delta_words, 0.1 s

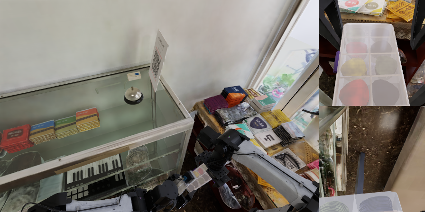R 201 692 253, -14 98 -11, 51 -2 -86, 92. L 122 700 218, 77 45 46, 50 2 -87, 59. Camera 862, 0 73 69, 100 0 0

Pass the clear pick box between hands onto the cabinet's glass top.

R right 25 up 9 away 19 tipaway 1 cw 1 open 1 L left 18 up 12 near 12 cw 2 close 41
